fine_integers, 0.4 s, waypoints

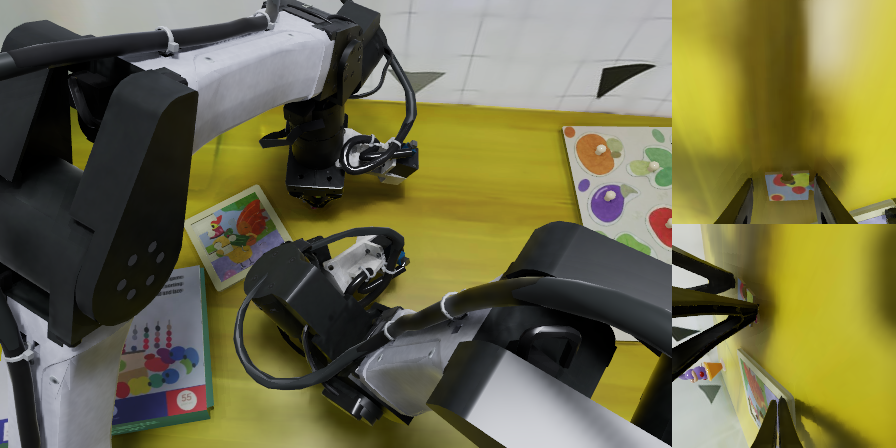R 289 72 14, 73 35 -58, -53 -25 -81, 0. L 378 40 14, 1 2 -100, -100 1 0, 40. Camera 60 -2 579, 42 3 -91, 4 -100 -1
28879,7158,1444,-19149,12057,-6178,0,37828,4044,1410,-21922,22208,219,4013

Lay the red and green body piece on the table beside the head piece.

28791,7046,1184,-19396,12108,-6193,0,38171,3149,3545,-21990,22252,-767,3891
